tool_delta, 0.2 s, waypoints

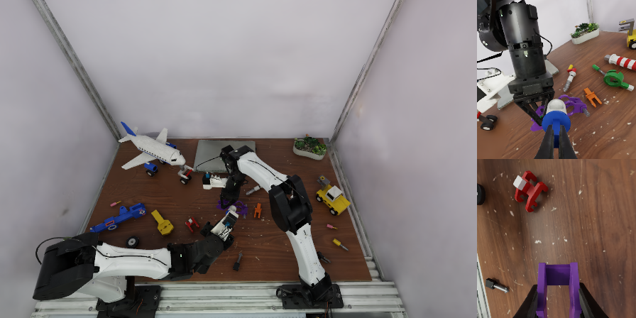R -51 806 432, -37 89 -29, 12 35 93, 36. L -33 728 332, 40 25 88, 82 34 -47, 6. Camera 896, 0 78 63, 100 -1 0

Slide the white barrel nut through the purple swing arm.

R516486469503511510486 L500498504500501499494
